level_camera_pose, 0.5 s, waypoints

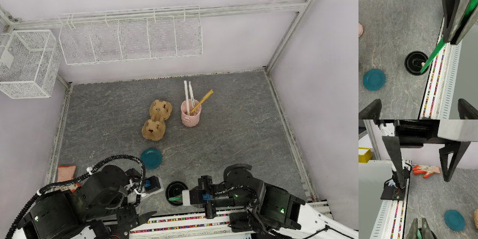R -7 569 34, -95 32 -4, -7 -7 99, 6. L -100 580 41, 58 80 16, 34 -6 -94, 90. Camera 895, -2 90 43, 100 2 0
R498642259405532496493493599006 L475645260558580516534494406090

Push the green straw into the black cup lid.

R498641258405530495493493599005
